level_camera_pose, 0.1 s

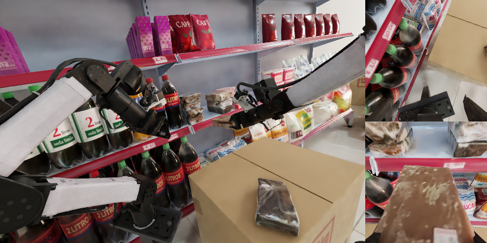R 198 242 618, -43 45 79, 88 2 47, 80. L -116 168 446, 36 82 44, 77 0 -63, 91. Camera 827, -6 30 95, 98 18 0
R550561405457545579588502547080 L471542361536582544577500437091

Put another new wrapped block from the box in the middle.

R549549407457534583589500546040 L471542361536582544577500437092
